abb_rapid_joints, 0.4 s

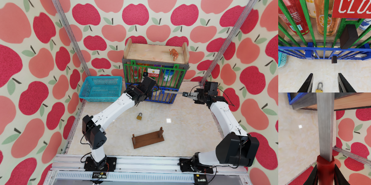R joints -3 84 72 -32 -3 -90, 418 -339 209, 71 -2 -70, 70 -9 71, 27. L joints -44 103 105 -47 -27 -26, 402 29 279, 76 -11 -64, -13 -99 1, 41. Camera -94 55 867, 62 1 -78, 2 -100 0
T_ROB_R: MoveAbsJ [-3.0,84.5,71.9,-31.9,-3.5,-89.7], vmax, fine, tool0;
T_ROB_R: g_MoveTo 26.6;
T_ROB_L: MoveAbsJ [-43.9,103.2,105.3,-47.4,-26.8,-25.8], vmax, fine, tool0;
T_ROB_L: g_MoveTo 41.3;

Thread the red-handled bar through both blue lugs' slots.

T_ROB_R: MoveAbsJ [-0.1,85.0,71.7,-31.2,-1.7,-86.5], vmax, fine, tool0;
T_ROB_R: g_MoveTo 0.0;
T_ROB_L: g_MoveTo 41.6;
